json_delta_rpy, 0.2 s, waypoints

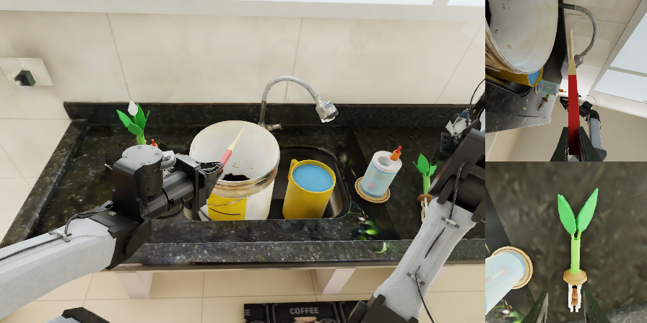R 421 -581 138, 28 -6 -96, -36 -93 -5, 36. L 298 23 257, 69 -69 -22, 26 -5 96, 10. Camera -120 6 702, 70 -6 -71, -4 -100 4

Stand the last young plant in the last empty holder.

{"right": {"position": {"x": 4.5, "y": -10.1, "z": -24.1}, "rotation": {"roll": -1.6, "pitch": 0.5, "yaw": 0.4}}, "left": {"position": {"x": 0.1, "y": -0.1, "z": 0.2}, "grip": 0.00}}
